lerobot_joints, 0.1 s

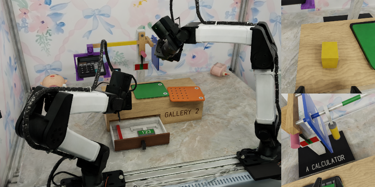R joints 47 103 97 -40 39 53, 402 -36 268, 83 -4 -56, -24 -93 -28, 16. L joints -40 49 23 -5 -29 -15, 269 184 154, 88 -12 -46, -14 -99 -1, 53. Camera -658 297 701, 85 -19 -49, -21 -98 0
{"right_j1.pos": 47.2, "right_j2.pos": 103.0, "right_j3.pos": 96.8, "right_j4.pos": -39.6, "right_j5.pos": 39.2, "right_j6.pos": 53.0, "right_grip.pos": 17, "left_j1.pos": -39.7, "left_j2.pos": 49.1, "left_j3.pos": 23.0, "left_j4.pos": -4.7, "left_j5.pos": -28.8, "left_j6.pos": -14.8, "left_grip.pos": 58}

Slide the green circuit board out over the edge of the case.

{"right_j1.pos": 47.9, "right_j2.pos": 107.5, "right_j3.pos": 105.4, "right_j4.pos": -54.4, "right_j5.pos": 33.5, "right_j6.pos": 70.0, "right_grip.pos": 16, "left_j1.pos": -40.0, "left_j2.pos": 49.6, "left_j3.pos": 23.2, "left_j4.pos": -1.0, "left_j5.pos": -29.5, "left_j6.pos": -14.0, "left_grip.pos": 59}
